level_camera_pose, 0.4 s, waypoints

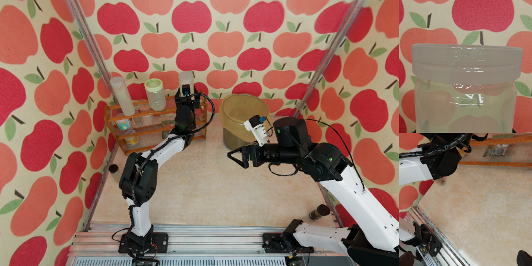R 135 498 343, -71 57 42, 69 44 57, 95. L -56 477 670, -9 -31 95, 100 -2 9, 63. Camera 883, 0 76 65, 100 0 0
R534625336429557542569544557095 L486619418491469595600498509063

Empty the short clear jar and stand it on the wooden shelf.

R535624336430556543570543557096 L484626422490473596599500510046
